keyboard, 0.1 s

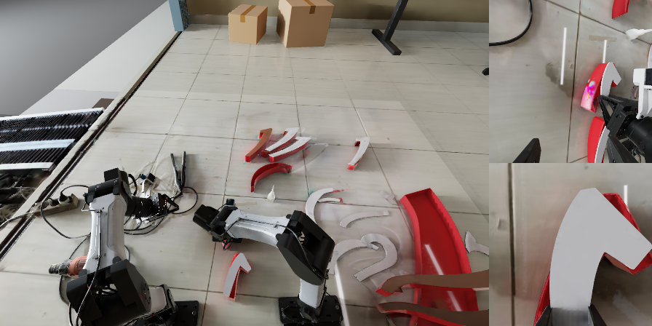R -45 794 361, 8 92 37, 99 -5 -9, 27. L -244 651 376, 52 78 36, 82 -56 3, 53. Camera 854, 1 74 67, 100 -1 0

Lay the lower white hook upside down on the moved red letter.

R> f1 s2 x5
